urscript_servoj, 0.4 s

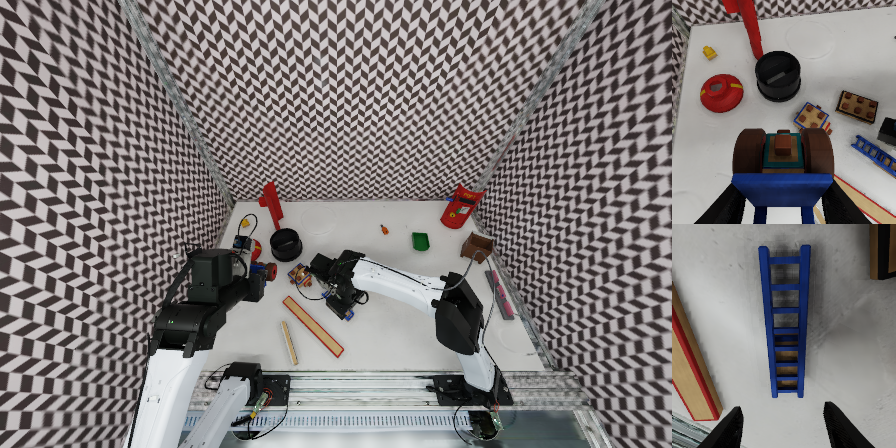R joints 58 123 103 -72 -1 11, 209 43 68, -4 -1 -100, 73 -68 -2, 58. L joints -4 45 59 -57 2 2, 235 285 248, 71 -9 -70, -12 -99 0, 52. Camera -44 66 797, 63 1 -78, 0 -100 -1
servoj([1.0150, 2.1390, 1.8043, -1.2532, -0.0184, 0.2005]) # right
rq_move(93) # right
servoj([-0.0688, 0.7937, 1.0263, -0.9931, 0.0381, 0.0425]) # left
rq_move(109) # left

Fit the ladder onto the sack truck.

servoj([1.0246, 2.1275, 1.7521, -1.2063, 0.0138, 0.2351]) # right
servoj([-0.0762, 0.7726, 1.0127, -1.0030, -0.0069, -0.0030]) # left
rq_move(224) # left
